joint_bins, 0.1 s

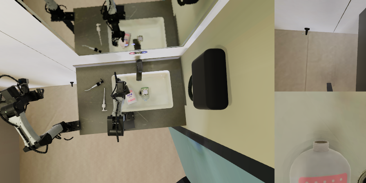R joints -10 74 27 -24 5 -25, 228 -287 132, 30 -14 -94, 20 -96 20, 50. L joints 12 78 99 -83 5 11, 281 271 437, 48 0 -88, -2 -100 -1, 94. Camera 66 -374 1445, 10 -1 -100, -17 -98 0

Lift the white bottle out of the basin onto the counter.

128 130 127 131 128 128 137 128 128 128 128 128 128 255
